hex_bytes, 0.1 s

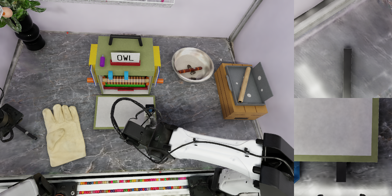R 66 673 178, -1 91 41, 100 -1 5, 34. L -440 658 201, -35 92 18, 50 2 86, 33. Camera 734, 8 89 45, 100 -9 0

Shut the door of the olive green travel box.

8077F98158078087FB9FA800800800800800800A6C
